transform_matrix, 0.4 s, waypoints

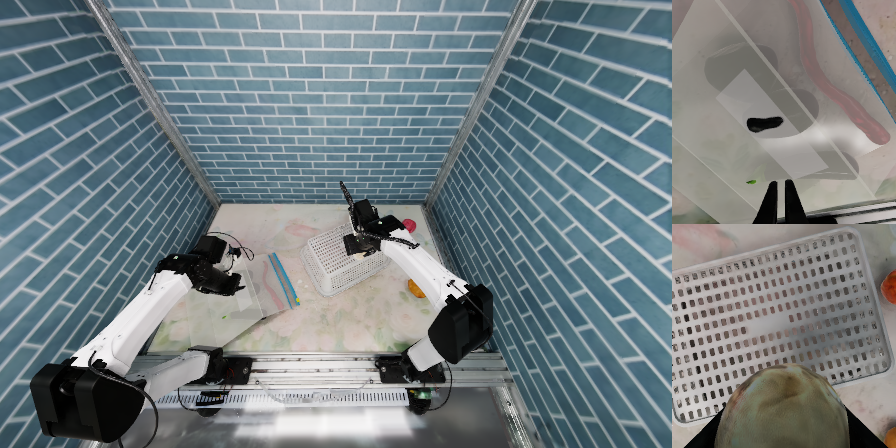R 353 -144 189, 43 12 -90, 27 -96 0, 68. L 220 278 127, 18 -6 -98, -14 -99 3, 7. Camera -57 -61 801, 64 -1 -77, -1 -100 1
right matrix: 0.864 0.266 0.428 0.353 0.237 -0.964 0.121 -0.144 0.445 -0.003 -0.896 0.189; gripper: 0.068
left matrix: 0.973 -0.144 0.180 0.220 -0.136 -0.989 -0.059 0.278 0.187 0.033 -0.982 0.127; gripper: 0.007

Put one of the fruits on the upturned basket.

right matrix: 0.828 0.320 0.461 0.422 0.278 -0.947 0.159 -0.048 0.488 -0.003 -0.873 0.193; gripper: 0.027
left matrix: 0.973 -0.144 0.182 0.220 -0.135 -0.989 -0.059 0.278 0.188 0.033 -0.982 0.128; gripper: 0.006
